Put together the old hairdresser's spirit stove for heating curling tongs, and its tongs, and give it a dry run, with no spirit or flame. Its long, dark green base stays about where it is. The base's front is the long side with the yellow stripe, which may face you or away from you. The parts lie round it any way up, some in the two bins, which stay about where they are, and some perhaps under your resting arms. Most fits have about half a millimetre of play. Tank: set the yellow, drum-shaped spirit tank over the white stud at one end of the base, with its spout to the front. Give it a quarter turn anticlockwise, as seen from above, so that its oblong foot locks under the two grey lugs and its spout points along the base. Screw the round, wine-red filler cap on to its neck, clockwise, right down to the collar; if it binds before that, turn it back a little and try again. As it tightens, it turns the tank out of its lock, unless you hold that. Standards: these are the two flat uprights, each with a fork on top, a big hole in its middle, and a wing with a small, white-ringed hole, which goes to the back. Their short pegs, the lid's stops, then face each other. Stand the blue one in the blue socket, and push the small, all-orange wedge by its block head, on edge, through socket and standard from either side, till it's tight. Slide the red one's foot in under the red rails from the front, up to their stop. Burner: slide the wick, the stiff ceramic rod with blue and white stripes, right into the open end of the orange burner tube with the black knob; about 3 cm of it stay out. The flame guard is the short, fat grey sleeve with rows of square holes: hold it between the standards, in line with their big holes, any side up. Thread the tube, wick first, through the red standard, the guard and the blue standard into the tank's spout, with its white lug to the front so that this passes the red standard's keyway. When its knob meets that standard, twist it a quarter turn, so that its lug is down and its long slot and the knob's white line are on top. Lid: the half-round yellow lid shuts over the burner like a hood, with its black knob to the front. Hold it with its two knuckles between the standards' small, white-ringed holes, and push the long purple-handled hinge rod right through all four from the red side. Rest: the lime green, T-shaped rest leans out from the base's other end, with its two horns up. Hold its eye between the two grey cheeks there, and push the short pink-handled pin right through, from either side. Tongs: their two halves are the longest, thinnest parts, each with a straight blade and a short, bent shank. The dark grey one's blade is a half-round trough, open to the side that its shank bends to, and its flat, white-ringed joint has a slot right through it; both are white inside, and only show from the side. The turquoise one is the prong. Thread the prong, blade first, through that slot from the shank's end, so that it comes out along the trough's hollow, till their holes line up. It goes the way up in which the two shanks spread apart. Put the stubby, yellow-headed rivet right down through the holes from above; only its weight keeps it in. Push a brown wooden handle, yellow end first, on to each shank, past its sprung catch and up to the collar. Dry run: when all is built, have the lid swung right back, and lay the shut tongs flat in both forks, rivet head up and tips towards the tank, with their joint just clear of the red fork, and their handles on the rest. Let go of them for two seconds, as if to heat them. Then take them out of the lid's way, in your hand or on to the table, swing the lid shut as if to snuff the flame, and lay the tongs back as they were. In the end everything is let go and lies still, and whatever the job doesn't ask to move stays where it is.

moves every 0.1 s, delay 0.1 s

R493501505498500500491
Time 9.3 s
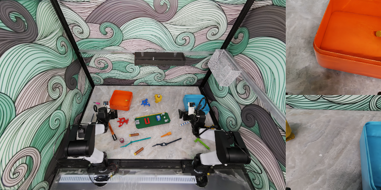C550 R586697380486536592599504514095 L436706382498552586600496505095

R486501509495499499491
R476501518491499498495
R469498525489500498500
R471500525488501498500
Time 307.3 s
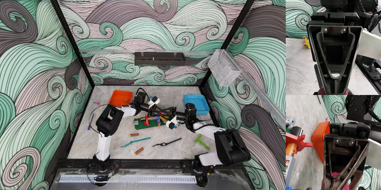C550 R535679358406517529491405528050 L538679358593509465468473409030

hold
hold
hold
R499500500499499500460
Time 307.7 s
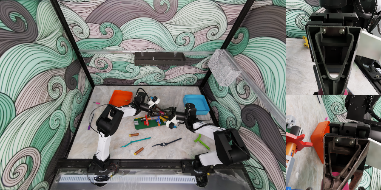C550 R535679359406517529491404528050 L538679358593509465468473409030

R499500500499500500460
R499499500499500500469
R499499500500500500471
R499499500500500500471
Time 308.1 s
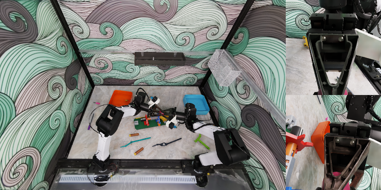C550 R535679359406517529491405529031 L538679358593509465468473409030

R499499500500500500471
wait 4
L500500500500500500516
L500500500500500500516
L500500500500500500515
R502499502
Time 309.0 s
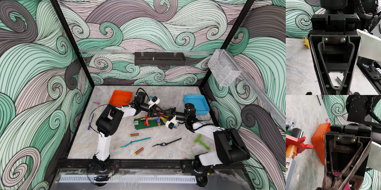C550 R534679358406517528491405529031 L538679358593509465468473409045

R504499503
R503499503
R502499502 L497500502
R502499501 L494500504
R501499501 L488499506
R501499501 L483498506
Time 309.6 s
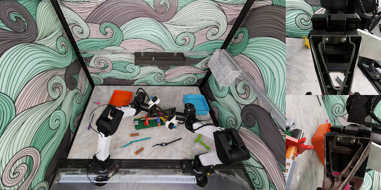C550 R534679358406517528491405529031 L538679358593509465468473409045

R501499501 L477496508
R501499501 L476494507
L478492505
L480490503
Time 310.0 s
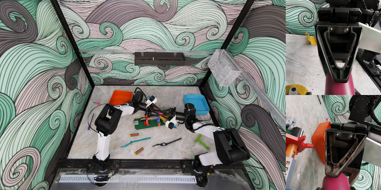C550 R534679359406518529491405529031 L533680361594510466470472409046

R500498498 L483490501
R500498498 L485489500500501498500
R499498498 L486489498
R499498499 L486487498500502497500
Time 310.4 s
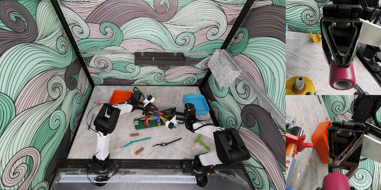C550 R534679359406518529491405529031 L530681363594511467471472408046

R500498499 L485485498500503497500
L488484498501503497500
L491485496500503497500
L493489493499503497500
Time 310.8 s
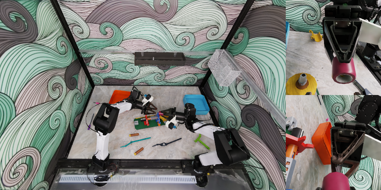C550 R534679358406518528491405529031 L527680364594512468471473408046

L493490493498502497500
L494489494499502497500
L494489494499502497500
L495490495499502497500
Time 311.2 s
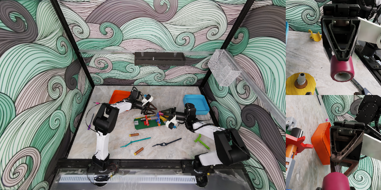C550 R534679358406517528491405529031 L527680363594511467471473408046

L496492496499502498500
L497496497
hold
hold
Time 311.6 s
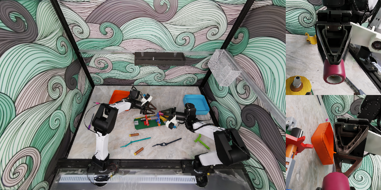C550 R534679358406517528491405529031 L526678362593509465469473409046

hold
L501499502
L501499503
L501499502
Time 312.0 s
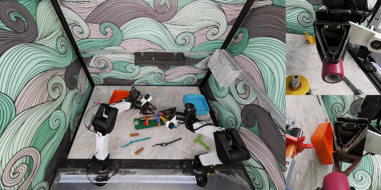C550 R534679358406517528491405529031 L525678362593509465468472409046

hold
L500502501
L500502501
L500502501
L500502501
L501502501
L501502501
L501502501
L501502501
L501502501
L501502500
R500499501498500497490 L493502502501498501500
R501498502497501495490 L485501503502497502500
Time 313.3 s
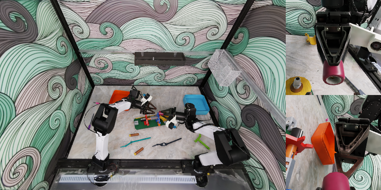C550 R534679358406518528491405529031 L526677362593509465468474409046

R502498503495502491490 L471500506505495504500
R504501503493503487490 L460498507507494505500
R505507503491504485490 L458501504508494506500
R506512502489505484490 L456507498506494508500
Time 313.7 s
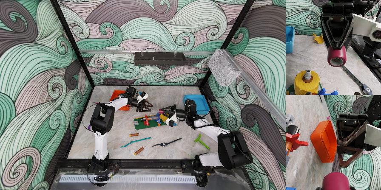C550 R535674360407524529485406529031 L517674367595512471474480406046

R506517500488505483490 L456511494505495509500
R507518499487505482490 L455508495505496510500
R505516498490504485490 L468505494504498508500
R504516497490503485490 L468505494504498508500
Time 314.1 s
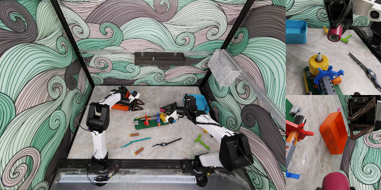C550 R537673362413538531474411537031 L503674370596519481483488402046

R504518497489503484490 L465508493503498508500
R505515500489504483490 L458506496504496509500
R504516500490503486490 L466503496503497507500
R505521499488503484490 L467503495503498507500
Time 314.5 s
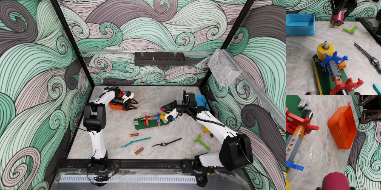C550 R538672363419550532465416542031 L492675372596525488489494401046

R505524498487504482490 L467500494504498507500
R505521500487504482490 L464498495505498507500
R507520500487504479490 L465499495504497507500
R510522501485505476490 L471498494503498507500
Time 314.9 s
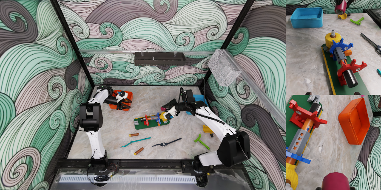C550 R539673365428562530456425549031 L480675374595530495494501400046

R511524500483506473490 L485499490500501505500
R512525499482506472490 L493497489499502504500
R514527497482507471490 L498497488498502502500
R516528496481507470490 L500498488497502502500
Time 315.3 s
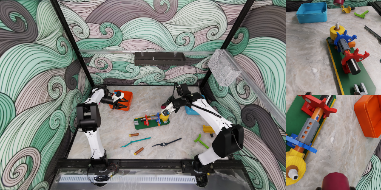C550 R539673368444578526444440557031 L475675375594534498496505400046

R518528494481508470490 L500498489496501502500
R519528494481508470490 L500498489496501502500
R519528493481508469490 L500498490496501501500
R520528492481508469490 L500498492497501501500
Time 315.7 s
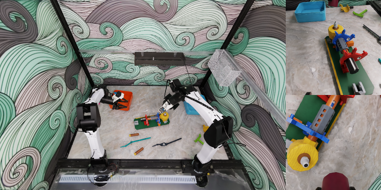C550 R541676371465592519436462566031 L475675374594535497495504400046

R519530491481508470490 L500500494
R520531489482508472490 L500501497
R519527487485506478490
R516524485488504483490
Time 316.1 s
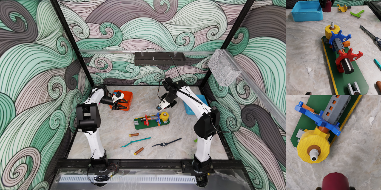C550 R543680373487599510434483573031 L475674372593535495494502400046

R513522486490502487490
R510521488492501490490
R508524490492501490490
R507524490492501491490
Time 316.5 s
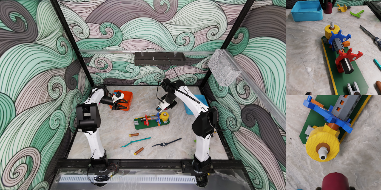C550 R546682372494600508435490576031 L475674372593535495494502400046

R506526490492501492490
R505528489492500492490
R505526490492500493490
R504523491493500493490
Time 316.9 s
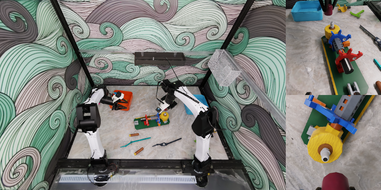C550 R546684372495600506436492576031 L475674372593535495494502400046

R504520492493500494490
R504520491493500493490
R505520490493500493490
R505520491493500493490
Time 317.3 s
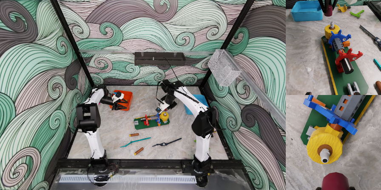C550 R546685372496600506436492576031 L475674372593535495494502400046

R504517491494500494490
R504510493496500496490
R503503494497500498490
R503499496
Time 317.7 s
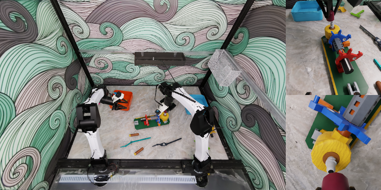C550 R547690370501600502436499576031 L475674372593535495494502400046

R502498498
R501498499
hold
hold
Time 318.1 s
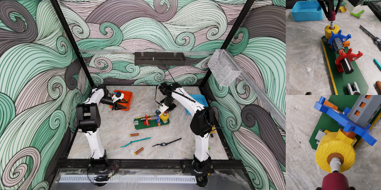C550 R547690369502600500436501576031 L475674372593535495494502400046

R499498502
R499498502
R499499502
hold
hold
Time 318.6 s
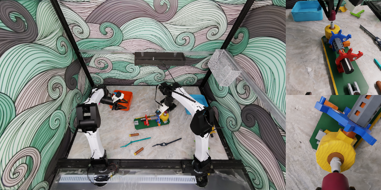C550 R547690369501600500436501576031 L475674372593535495494502400046

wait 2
R499502500
R499505500500500502490
R499507500
R498510499499500503490
R498508498
R498505499
R499503499
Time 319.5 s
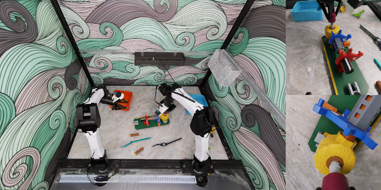C550 R547691369501600499436501576031 L475674372593535495494502400046

R500502499
R500502499
R500502498
R500501499
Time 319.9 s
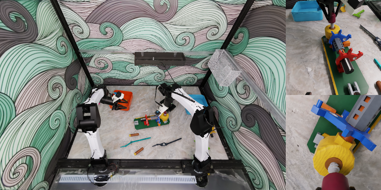C550 R546692369500600499435500576031 L475674372593535495494502400046

R501500499
R500498500
R500497500
R500496500
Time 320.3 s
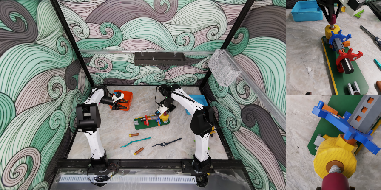C550 R547693369499600498435501576031 L475674372593535495494502400046

R500496500
R500496500
R500496500
R500496500
R500497500
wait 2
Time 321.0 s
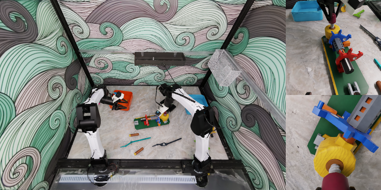C550 R546692369499600499435500576031 L475674372593535495494502400046

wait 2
R500502500
R499504500
R499507500
R500509500
R500509500
R499508500
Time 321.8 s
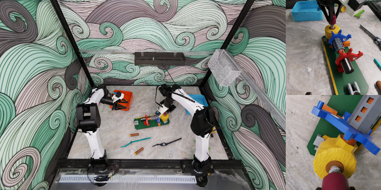C550 R547694369499600499435500576031 L475674372593535495494502400046

R499509501
R500510500
R500510500
R499509501
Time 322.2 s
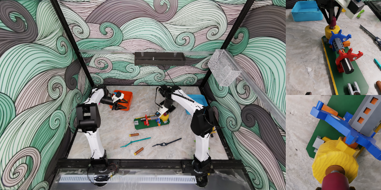C550 R547696369499600499435500576031 L475674372593535495494502400046

R499509500
R499508501
R500508500
R500506500
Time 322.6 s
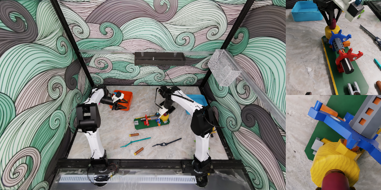C550 R547698369499600499435500576031 L475674372593535495494502400046

R500505500
R500505500
R500505500
R500505500
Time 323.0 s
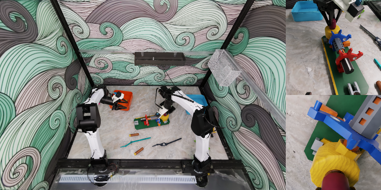C550 R547698369499600500435499576031 L475674372593535495494502400046

R500500500
hold
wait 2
R500500500499521500507
R500500500499541500500
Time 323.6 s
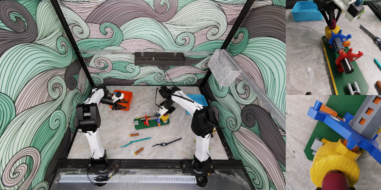C550 R547698369498600500436499577031 L475674372593535495494502400046

R500500500498559500500
R500501500498568500500
R500503500498572501500
R500504500498574501500
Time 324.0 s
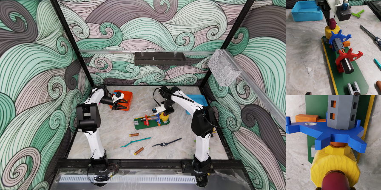C550 R546698369498600500481500598031 L475674372593535495494502400046

R500506500498576501500
R500505500498576501500
R500505499497577501500
R500504499497577501500
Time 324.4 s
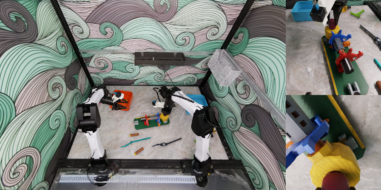C550 R546698369498600500549500587031 L475674372593535495494502400046

R500504499497577501500
R500503499497577500500
R500502499497568500500
R500504499498559500500
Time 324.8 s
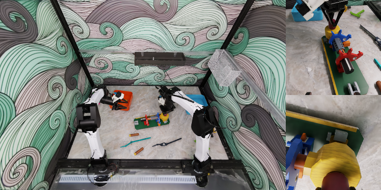C550 R546698370498600500594501535031 L475674372593535495494502400046

R500506499498552500500
R499507500498548500500
R499507499498546500500
R499506499498545501500
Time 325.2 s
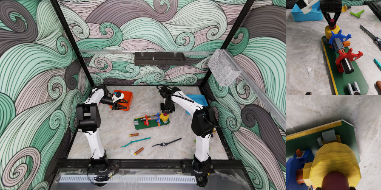C550 R547699370499600500599501486031 L475674372593535495494502400046

R499505500498545501500
R500500500500500500500
R500500500500500500500
R500500500500497500500
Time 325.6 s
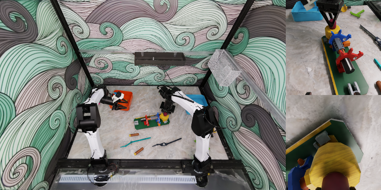C550 R547699370499600500593501463031 L475674372593535495494502400046

hold
hold
R500500500500508500500
R500500500500517500500
R500500500499524500500
